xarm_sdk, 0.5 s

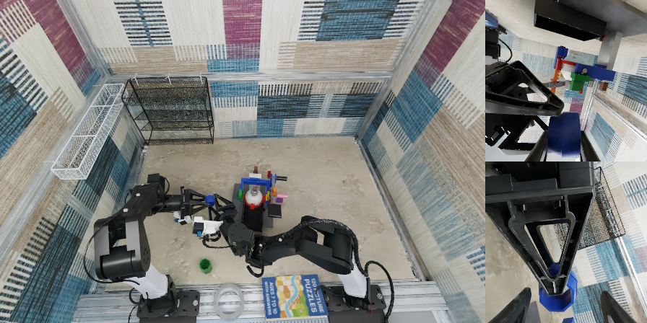R 285 153 175, 86 50 -1, 22 -37 90, 66. L 293 182 172, 15 -95 -26, 97 19 -17, 27. Camera -112 48 915, 62 0 -79, -3 -100 -2
right.set_servo_cartesian([284.6, 152.9, 174.9, 90.3, -25.5, 120.1])
right.set_gripper_position(618)
left.set_servo_cartesian([293.3, 181.8, 172.2, -146.6, 71.7, 133.4])
left.set_gripper_position(249)

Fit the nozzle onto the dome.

right.set_servo_cartesian([295.4, 162.0, 169.1, 91.5, -24.7, 120.4])
right.set_gripper_position(620)
left.set_servo_cartesian([293.2, 181.8, 172.3, -146.3, 71.8, 133.8])
left.set_gripper_position(0)
